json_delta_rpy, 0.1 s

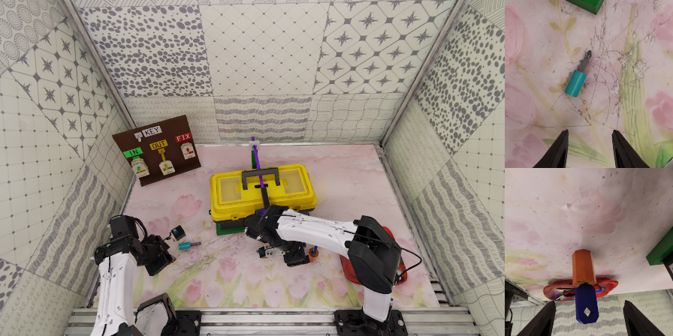R 193 -115 95, 14 -49 -86, 99 11 10, 67. L 179 315 95, 34 -26 -90, -80 -59 -12, 43. Camera -107 29 895, 62 2 -78, 0 -100 -2

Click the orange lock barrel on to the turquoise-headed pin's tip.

{"right": {"grip": 0.71}, "left": {"position": {"x": 6.5, "y": 0.6, "z": -2.5}, "rotation": {"roll": -0.6, "pitch": -2.1, "yaw": -3.3}}}
